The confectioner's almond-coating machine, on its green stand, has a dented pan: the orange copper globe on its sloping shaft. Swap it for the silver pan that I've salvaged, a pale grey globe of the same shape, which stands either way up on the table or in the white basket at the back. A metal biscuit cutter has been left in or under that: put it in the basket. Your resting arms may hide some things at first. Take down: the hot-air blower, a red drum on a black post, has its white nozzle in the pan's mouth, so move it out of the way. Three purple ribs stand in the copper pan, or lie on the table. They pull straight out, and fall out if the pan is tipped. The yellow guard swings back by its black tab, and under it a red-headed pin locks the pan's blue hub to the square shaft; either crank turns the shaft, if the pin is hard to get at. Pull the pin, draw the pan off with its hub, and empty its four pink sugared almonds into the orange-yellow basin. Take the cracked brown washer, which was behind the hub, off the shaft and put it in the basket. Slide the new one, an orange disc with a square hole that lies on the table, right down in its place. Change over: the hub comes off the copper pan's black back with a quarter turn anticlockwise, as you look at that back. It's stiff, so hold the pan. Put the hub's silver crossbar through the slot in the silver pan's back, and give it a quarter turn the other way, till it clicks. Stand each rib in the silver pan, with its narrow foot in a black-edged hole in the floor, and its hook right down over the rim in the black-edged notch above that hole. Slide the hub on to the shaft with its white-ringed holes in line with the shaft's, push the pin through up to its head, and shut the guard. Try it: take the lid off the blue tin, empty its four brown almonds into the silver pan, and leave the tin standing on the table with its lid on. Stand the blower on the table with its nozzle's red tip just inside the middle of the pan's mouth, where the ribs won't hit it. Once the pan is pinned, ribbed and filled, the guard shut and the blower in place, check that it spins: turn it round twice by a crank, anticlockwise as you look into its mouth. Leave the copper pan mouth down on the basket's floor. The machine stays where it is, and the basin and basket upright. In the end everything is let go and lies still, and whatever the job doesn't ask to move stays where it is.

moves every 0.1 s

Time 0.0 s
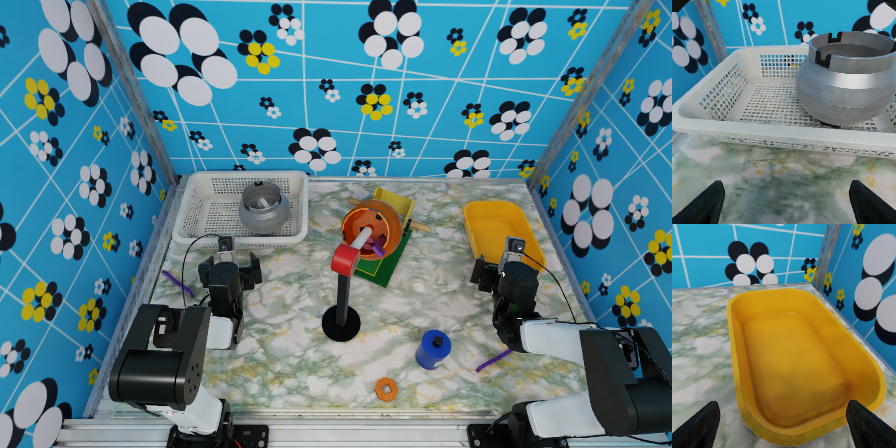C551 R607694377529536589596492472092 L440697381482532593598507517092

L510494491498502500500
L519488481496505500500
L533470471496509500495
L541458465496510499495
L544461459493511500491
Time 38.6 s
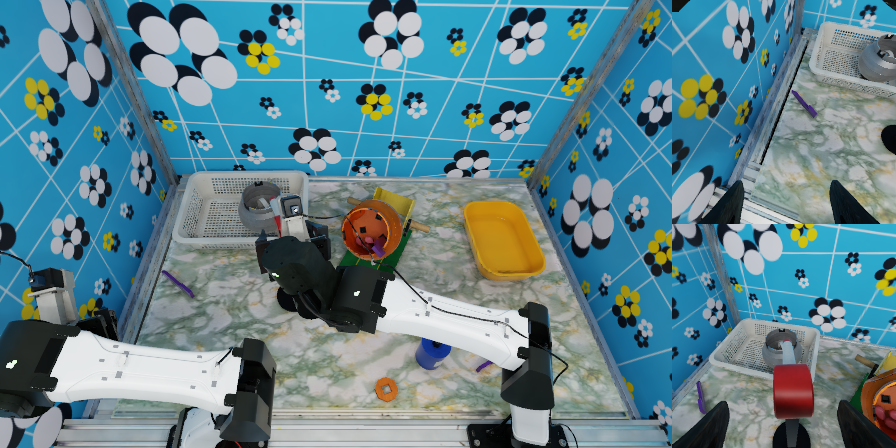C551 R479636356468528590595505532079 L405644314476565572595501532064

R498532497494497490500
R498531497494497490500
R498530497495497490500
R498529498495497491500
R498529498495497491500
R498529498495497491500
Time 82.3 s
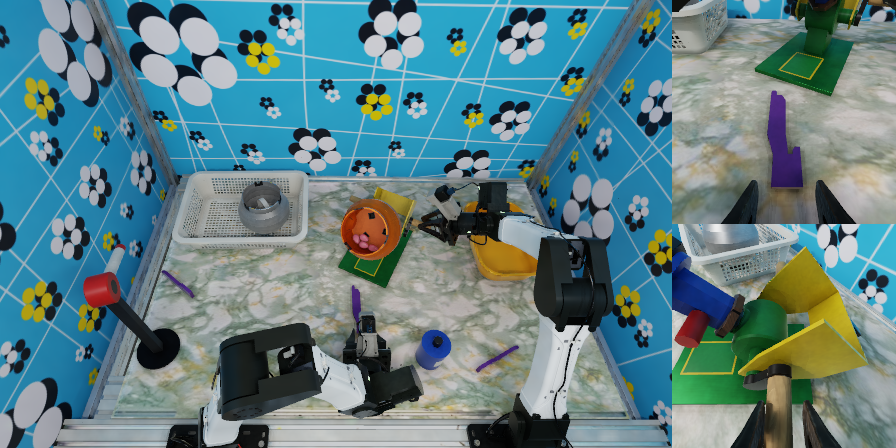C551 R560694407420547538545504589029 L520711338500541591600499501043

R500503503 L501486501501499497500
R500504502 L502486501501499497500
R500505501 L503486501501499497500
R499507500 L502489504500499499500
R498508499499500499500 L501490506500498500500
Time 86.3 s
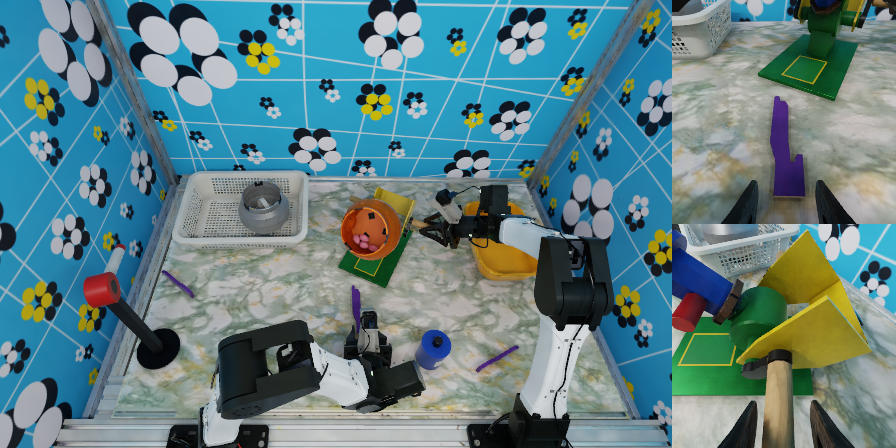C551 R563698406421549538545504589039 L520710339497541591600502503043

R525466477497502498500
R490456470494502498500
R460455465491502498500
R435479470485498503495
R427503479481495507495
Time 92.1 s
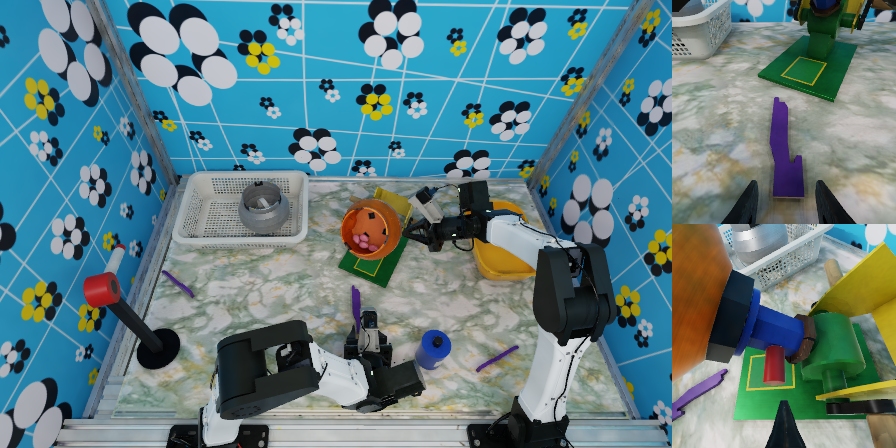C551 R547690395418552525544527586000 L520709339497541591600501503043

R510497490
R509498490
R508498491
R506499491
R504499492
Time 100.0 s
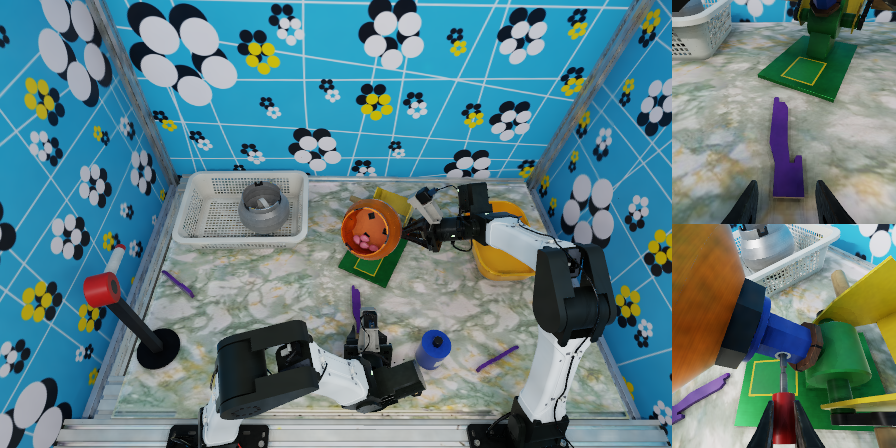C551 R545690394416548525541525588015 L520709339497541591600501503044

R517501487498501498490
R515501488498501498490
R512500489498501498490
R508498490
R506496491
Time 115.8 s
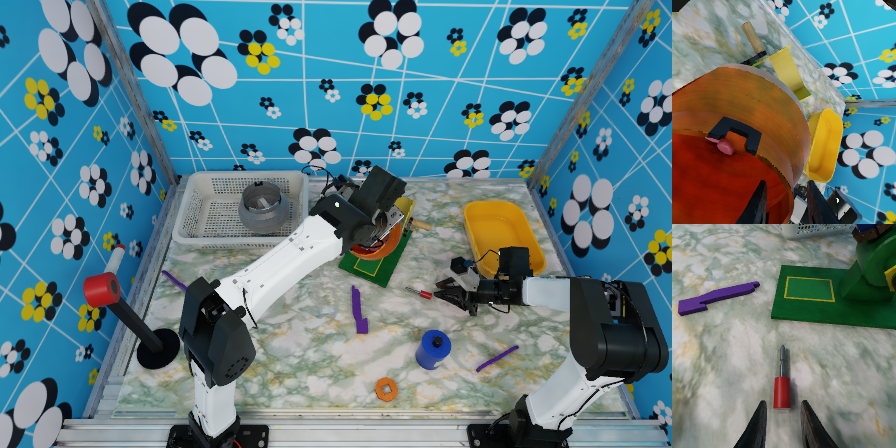C551 R566708364419550530535501594026 L530656379535570563568435534031

L498494503501499499500
L497494503501499499469
L497494504501499499469
L497494504501499499489
L496499499
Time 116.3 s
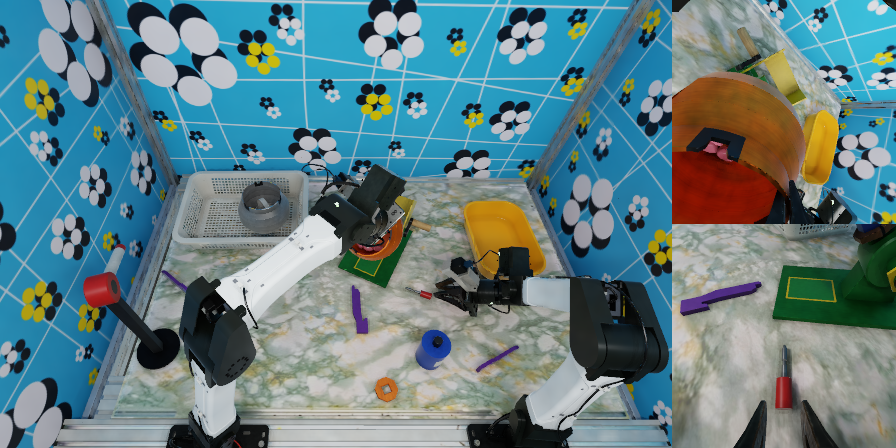C551 R566708363419550530535501594026 L530655380535568565567434533004

L496499499
L496499499
L496483497502499498496
L496469495505499495496
L496460495507498494496
L495451493509498493496
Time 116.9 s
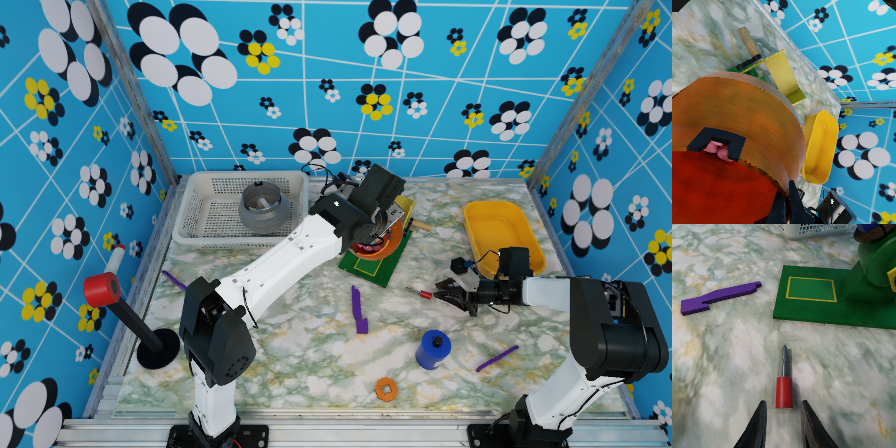C551 R566708363419550530535501594026 L530655380535568564567434534004

L493444493511498491496
L493440493512498490496
L493436492513498490496
L492432491514498489496
L492432492514498489496
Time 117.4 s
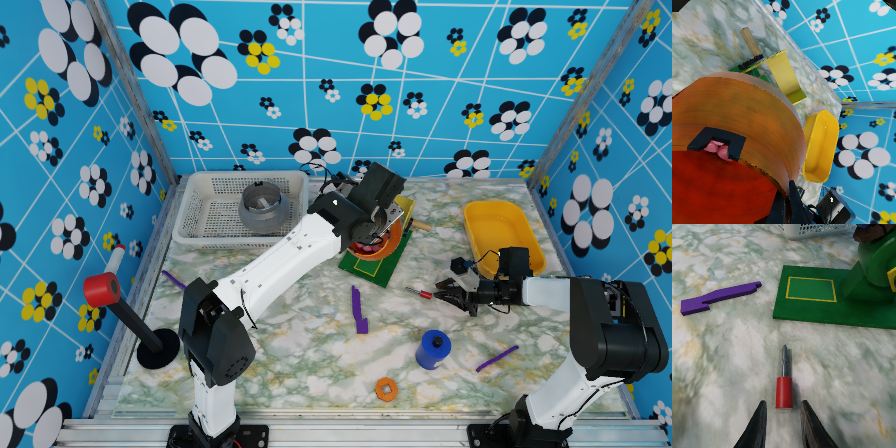C551 R566708363419550530535501594026 L529654379535569564567434534004

L492432491514498489496
L492435491514498490496
L492437492514498490496
R500500500500501499500 L492439493513498490496
L492441493513498490496
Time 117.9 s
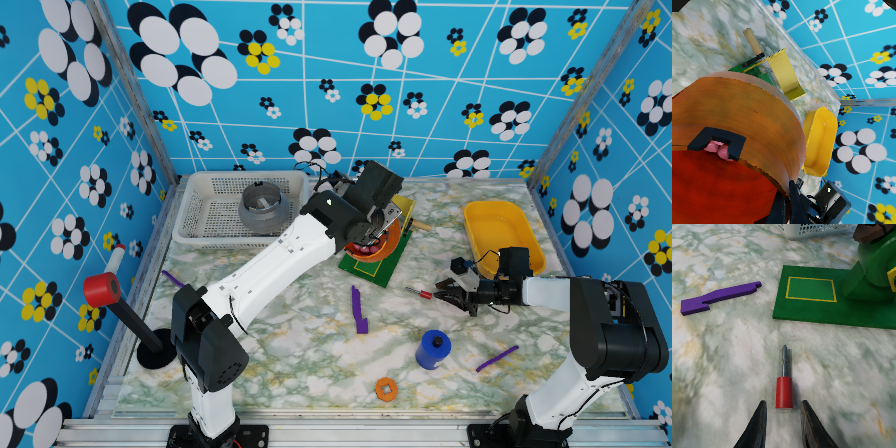C551 R566708363419550530535501594026 L527650375535569563567434534004

L493443495513498490496
L494445497513498490496
L495446499513498490496
L496447499513498490496
L496447499513498490496
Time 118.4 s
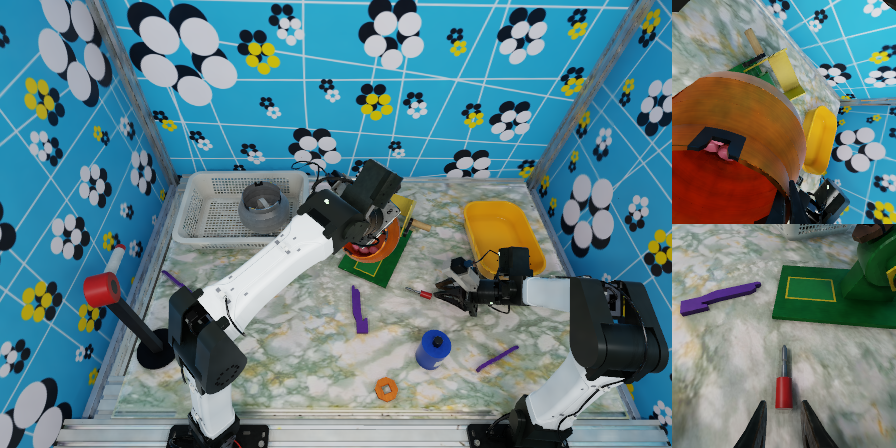C551 R566708364419550530535502594026 L526649374535569563567434535004

L496448500514498490496
L496448500514498490496
L496448500514498490496
L496448501514498490496
L497448501514498490496
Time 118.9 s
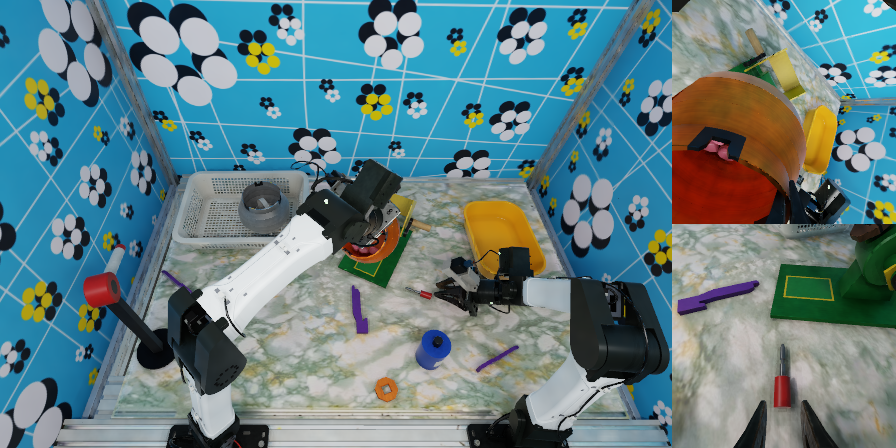C551 R566708364419551531536501593026 L526649374535569563567435535004

L497448501514498490496
L497449501514498490496
L497448501514498490496
L497448501514498490496
L497449501514498490496
L497449501514498490496
L497448501514498490496
L497448501514498490496
L497449501514498490496
L497449501514498490496
L497448501514498490496
L497448501514498490496
L497449501514498490496
L497448501514498490496
L497448501514498490496
R500499499 L494434497517497488496
R499498500500499501500 L491420493519496486496
R500498500 L491421494519496486496
L493423497519496485496
L494428503520496485496
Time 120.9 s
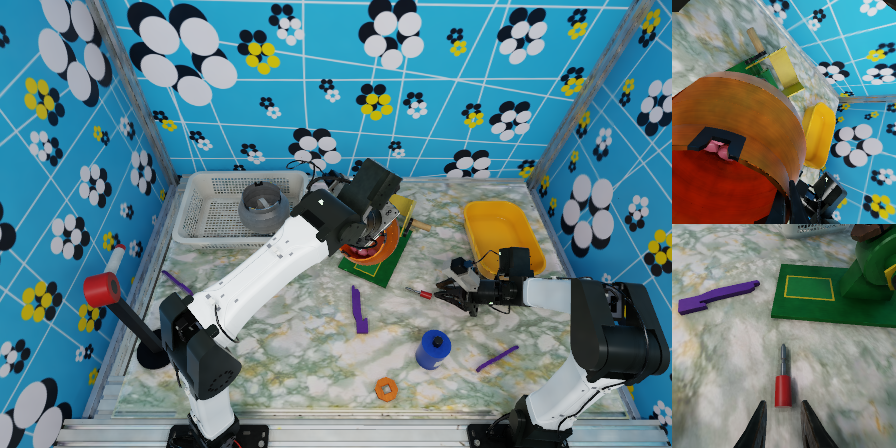C551 R566708363419551531536501593026 L525645371536569563567434534004

R499498500 L492419503522495484496
R499498500 L493421503522495484496
R499497500 L493422504522495484496
R499497501 L494425504521496484496
R499497501 L496428505520496485496
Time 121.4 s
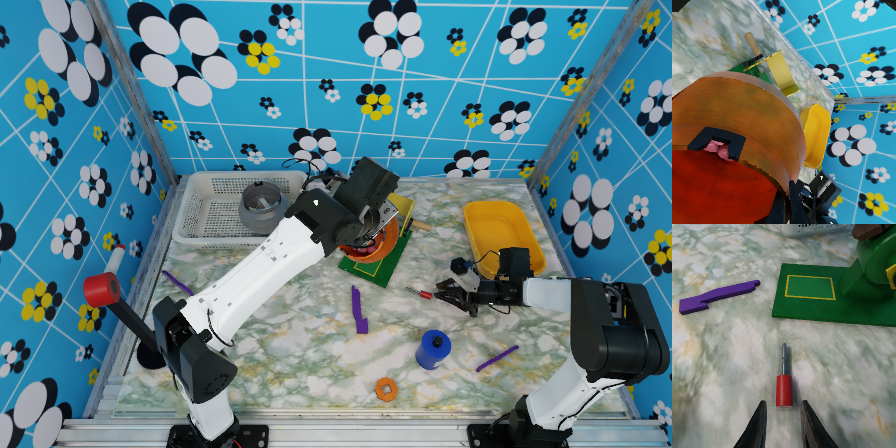C551 R566708363419551530536501593026 L524642370536568564566433533004

R499497501 L495426505521496484496
R499497501 L496427505521496485496
R499497501 L488424495521498485496
R499497501 L488424495521498485496
R499497501 L489425496521498485496
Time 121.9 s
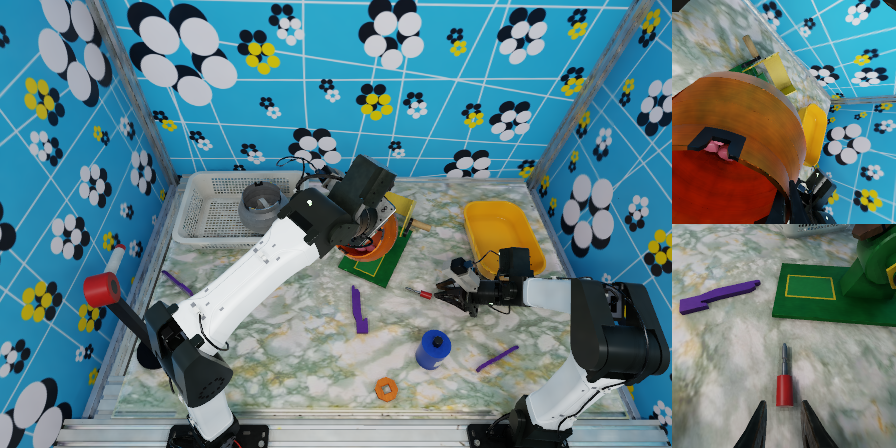C551 R566708363419551530536501593026 L522638368537566566565431532004

R499497501 L485427489521500486496
R499497501 L478433484522503488496
R499497502 L470436478524506488496
R500497502 L471434480525507487496
R500498501 L472431481528510485496
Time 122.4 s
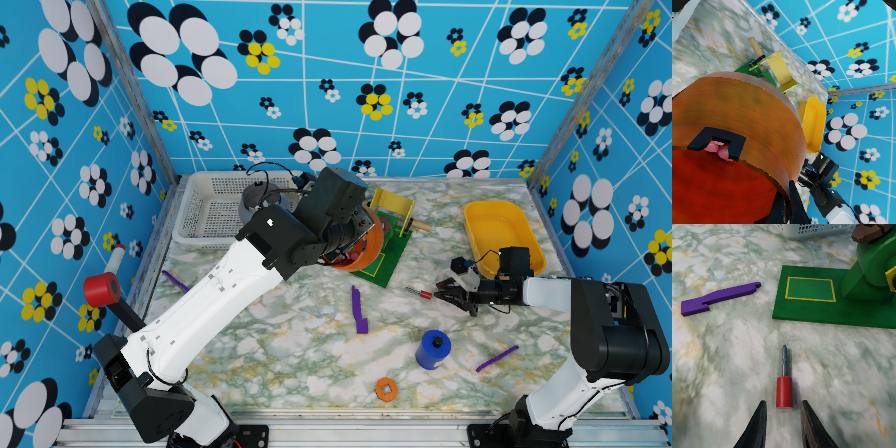C551 R566707363419550530535501594026 L512634358542563565567430524004

L473431484530511484496
L477435486530511485496
L478437482531512486496
L479436481532514486496
L482437482532514486496
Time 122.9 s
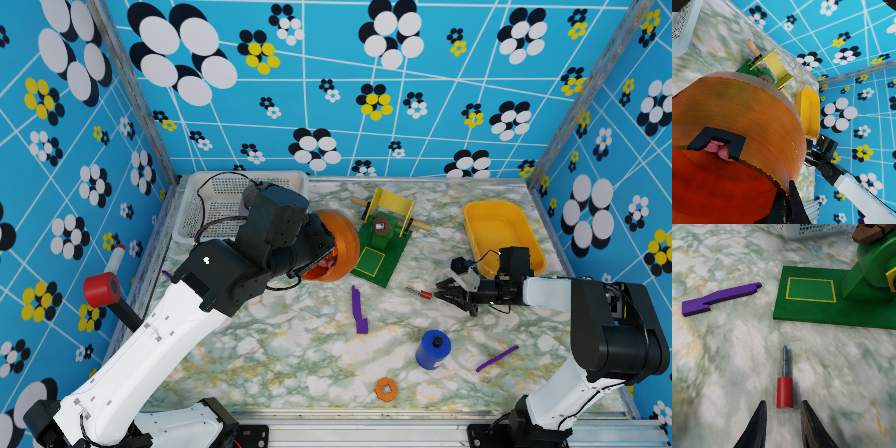C551 R566707363419550530535502594026 L499633348552556565567427509004

L480437480534514488496
L481438477536515489496
L483440478535515489496
R494491500501496500500 L483443475535516491496
R487482499502492501500 L484447473536517493496
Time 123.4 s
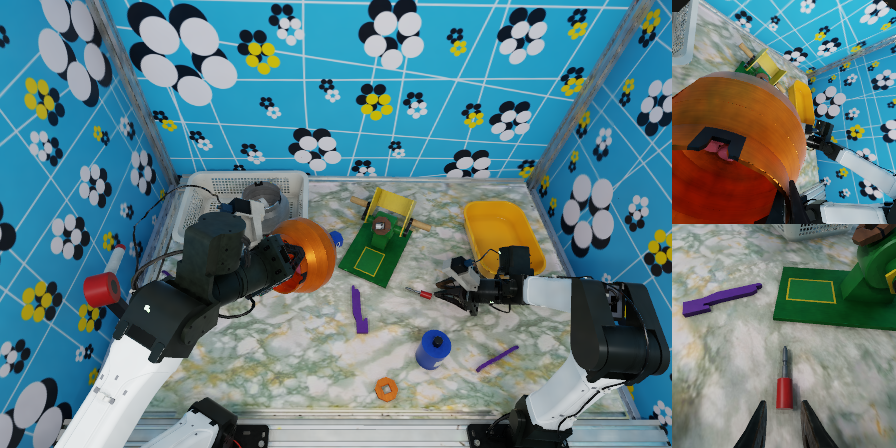C551 R565706364418550529534501594026 L487631339561546564566425492004

R483477497502489501500 L487453471535517495496
R477473493502486502506 L489460467535519498496
R474472489501485502506 L491466464535520500496
R474472487500485502500 L493469463534521502496
R474471486499484502507 L499476460534522502496
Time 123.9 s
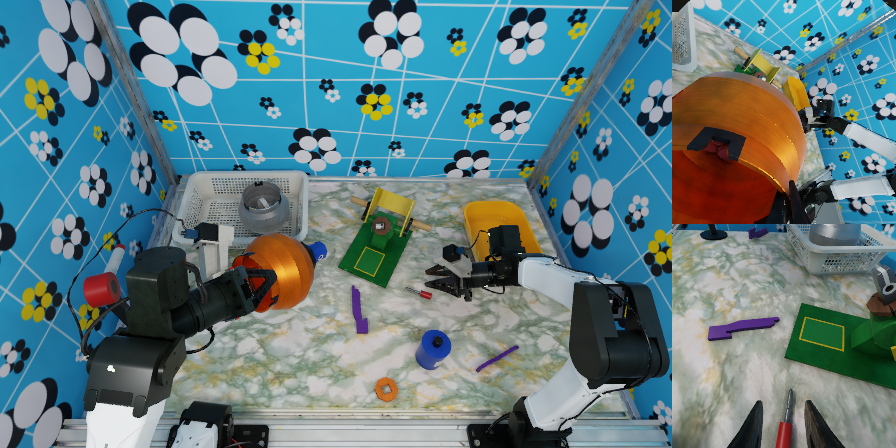C551 R557695364414547519518495598031 L477633329566539564565427478004

R474471486499484501507 L506481457534525502496
R475473486498484501500 L510487456533526502496
R474475485498484501507 L516482464532524502496
R474476484497484501507 L522477475531522501496
R475480485496484501500 L526474480531521501496
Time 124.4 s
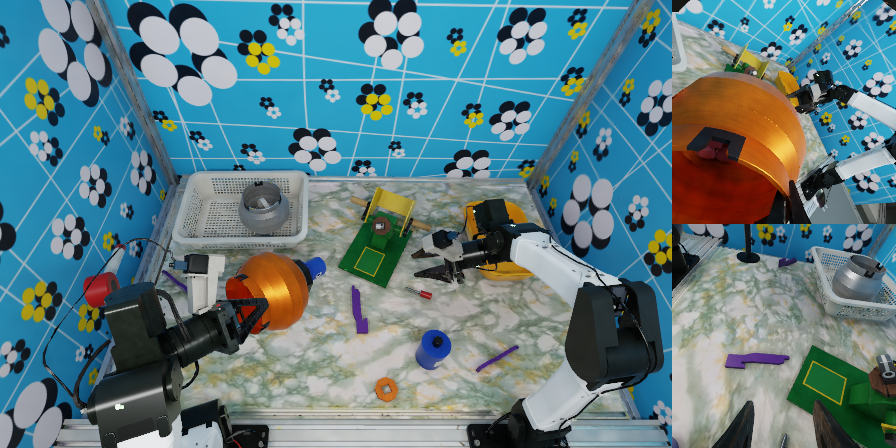C551 R545677363410544503496486599044 L475638318573531561561431461004

R474481485495484501507 L523467488530516499496
R475481485495484500507 L517459499529510497496
R475480484495484500500 L512456507529504497496
R474480484496484500506 L507455510528500497496
R474480483495484500506 L504454511528498496496
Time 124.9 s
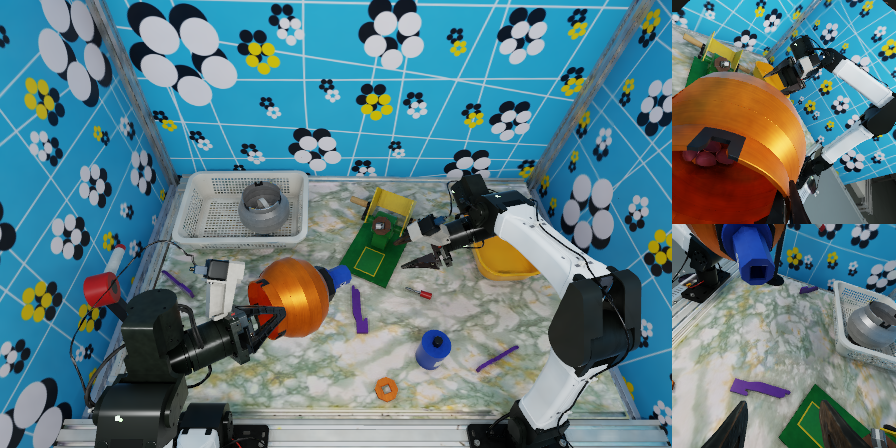C551 R534663360411543486475480595054 L482638316581525553553431451004

R474481484495484500500 L503453510528497496496
R473482483495484500500 L502454507528498497496
R471484482495484499500 L502455503527500497496
R472487481494486499500 L501455502527500497496
R471496482494488498500 L500461503525500498496
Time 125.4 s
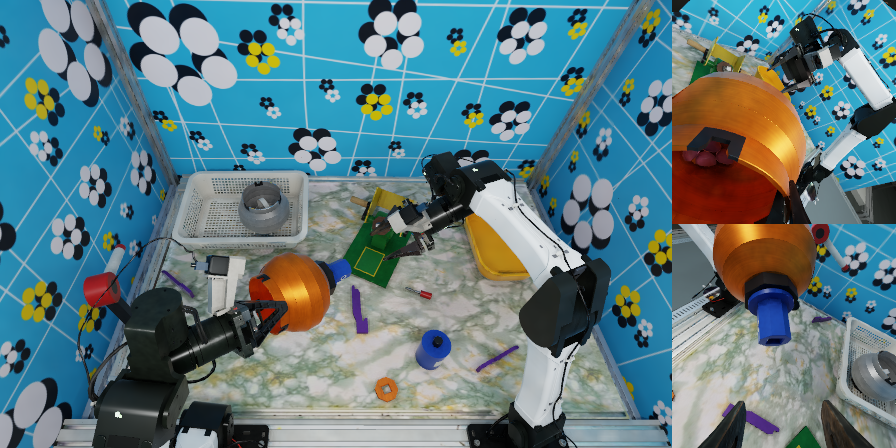C551 R521650356414542470457473586056 L482638318580524555554430453004

R470504483493490498500 L501466504522500498496
R473517485492494496500 L501469504521501498496
R476525486492498495500 L501471503519501499496
R485525493492500495500 L501468503520501499496
R493518498495502496500 L501469502519501499496
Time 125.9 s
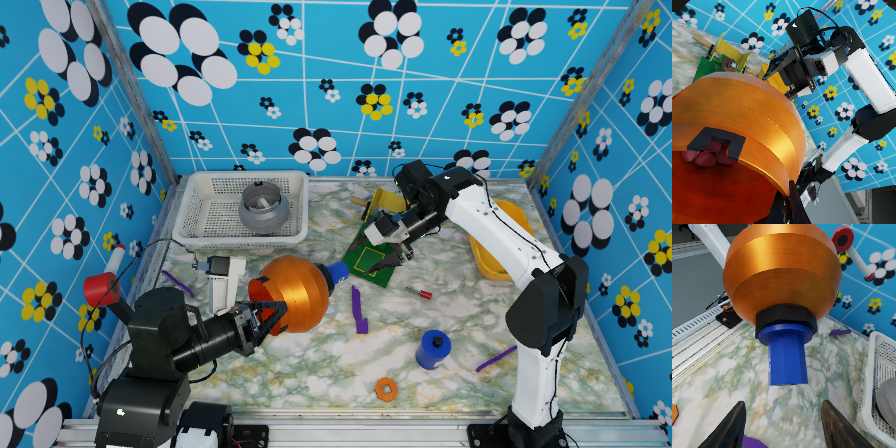C551 R512654350418542461450478583056 L482640318579527555555429456004

R498507502498502498500 L501471503519501499496
R500507501498502497500 L501473503518501499496
R501506500498501497500 L501475504517501499496
R501506499497501497500 L501477504516501499496
R501506499497501497500 L501478504515500499496
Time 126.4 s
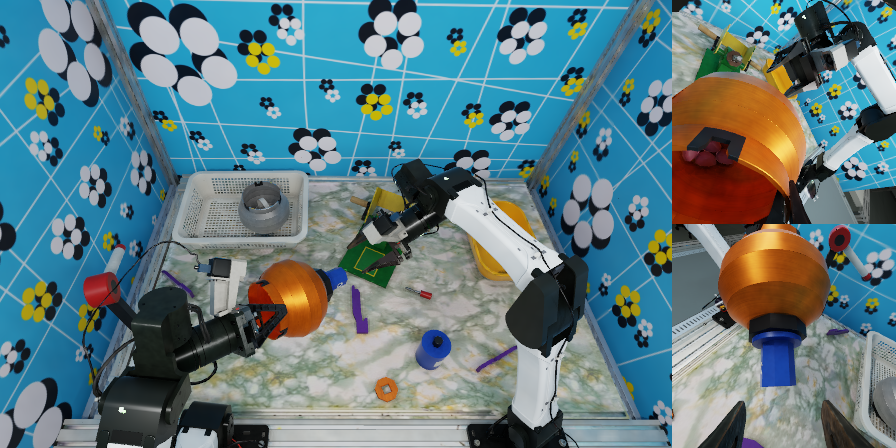C551 R511654350417541462450477584056 L481643318578530555556427461004

R501506499497501497500 L501474505517501499496
R501506499497501497500 L501471505519501498496
R501506499498501497500 L502468505520502498496
R501506499497501497500 L503466504521503498496
R501505499498501497500 L504468504519503498496
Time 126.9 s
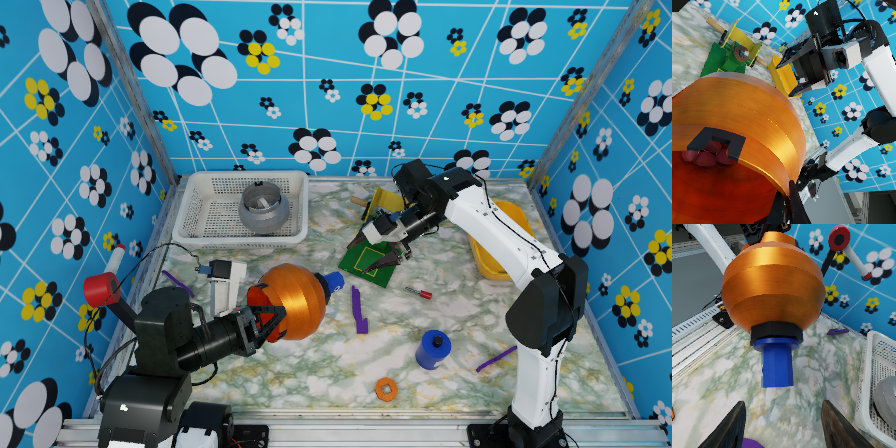C551 R511654350417541462450478584056 L481645319577533555557426465004

R501505499498501497500 L505471504518504498496
R501504499 L505473505516504497496
R500504499 L505475505515505497496
R500503499 L506476505514505497496
R500503499 L506474504515506497496
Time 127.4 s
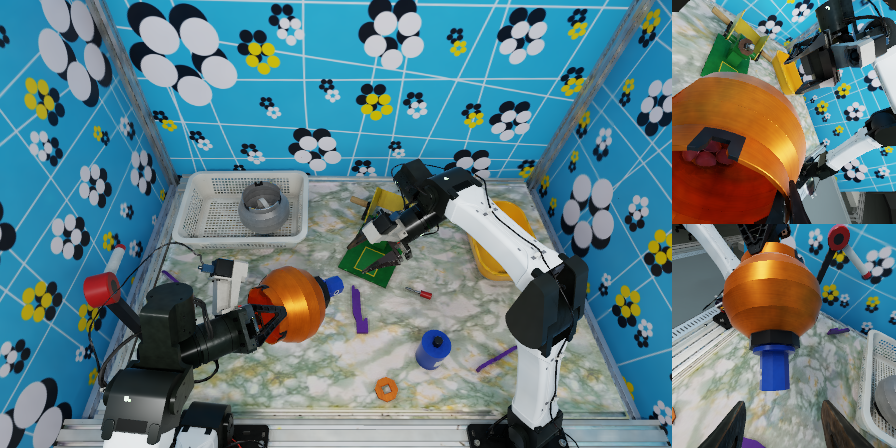C551 R511654350417541462451479584056 L481647320577536553557424469004

R500503499 L507471502518506497496
R500503499 L507468502520506497496
R500503499 L507467501521506497496
R500503499 L506466502521505497496
R500503499 L506467502521505497496
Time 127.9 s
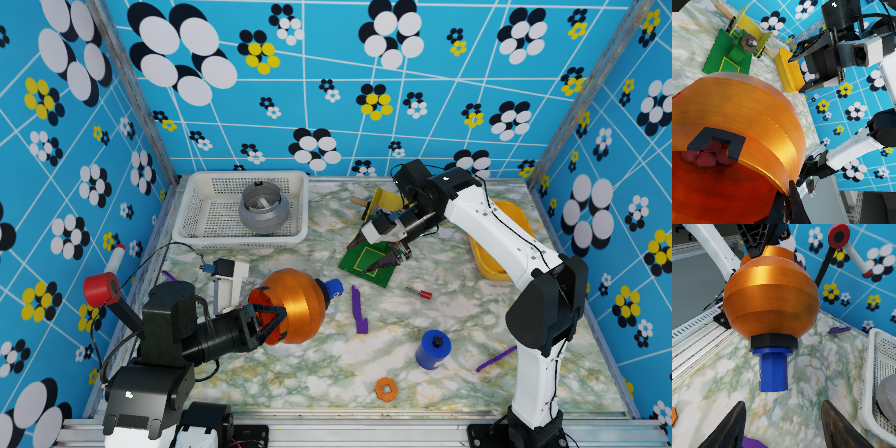C551 R511654350418542462451480585056 L481648320576537552557423471004

R501502500 L506467502521505497496
L506466502521505497496
L506466502521505497496
L506466502521505497496
L506466502521505497496
L506466502521505497496
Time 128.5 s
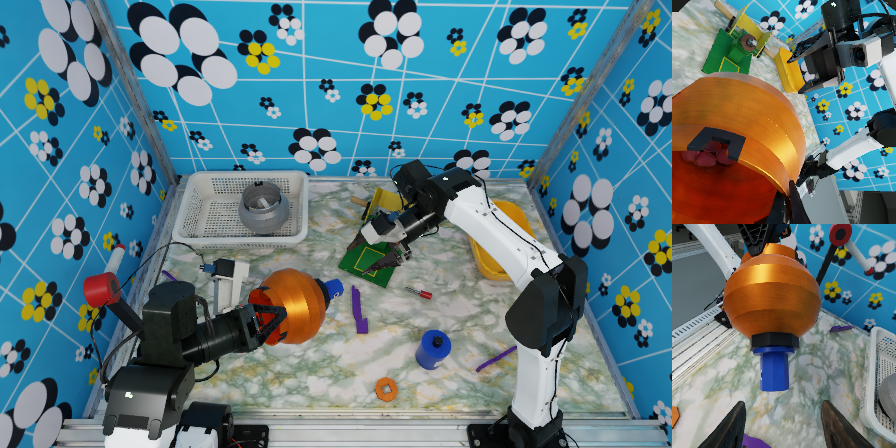C551 R511655350418543462451481585056 L481648320577537552557423471004

L505467502521505497496
L505468504520505497496
L504471506518504497496
L503474507517503498496
L502475508516502499496
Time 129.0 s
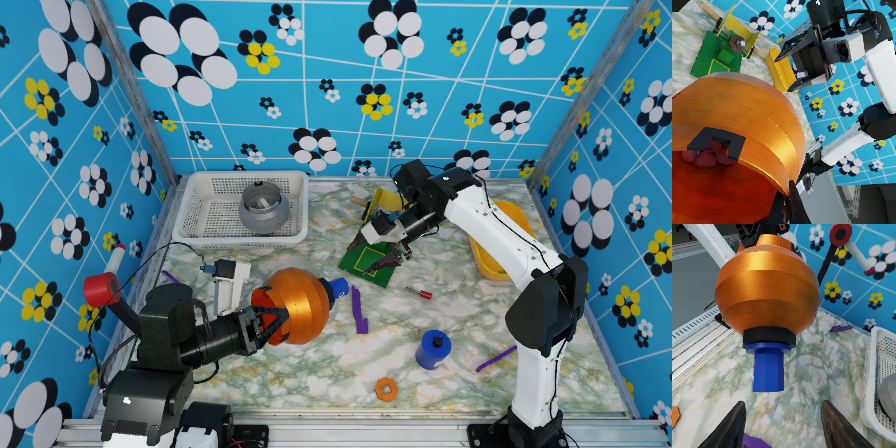C551 R511654350418543462451481585056 L482646318579534551554423466004

L502476508516501499496
L501476508516501499496
L501476509516501499496
L501476509516501499496
L501476508516501499496
L501476508516501499496
L501476508516501499496
L501476508516501499496
L501476508516501499496
L501477508515501499496
L501479507513501499496
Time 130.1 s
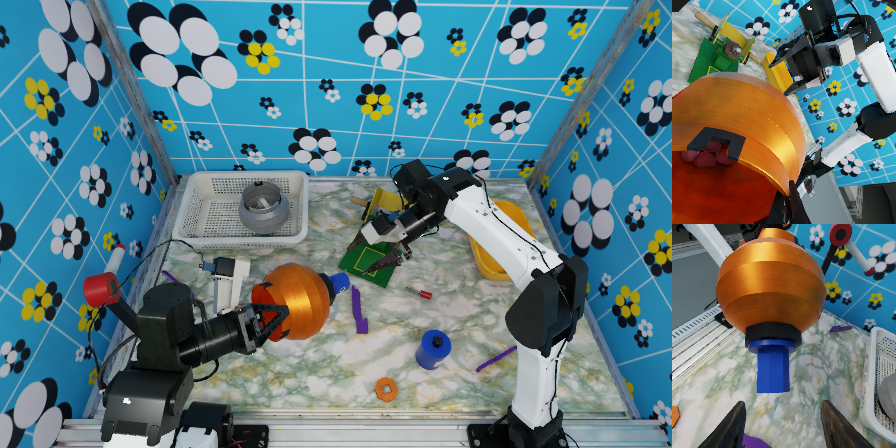C551 R511654350418543462451481585056 L482644319580531552554425462004

L501483506511500499496
L501485505509500499496
L501486505509500499496
L500487505508500499496
L500488505507500499496
